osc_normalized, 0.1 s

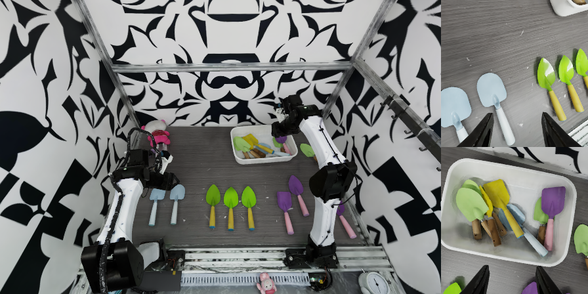R 495 -221 225, 44 9 -89, 24 -97 2, 52. L 269 264 178, 39 -41 -83, -33 -90 29, 55. Camera -118 63 895, 62 -1 -78, -1 -100 0

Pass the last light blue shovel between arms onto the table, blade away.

[0.008, -0.052, -0.084, -0.071, 0.041, 0.173, 0.02, 0.000, 0.000, 0.000, 0.000, 0.000, 0.000, -0.16]
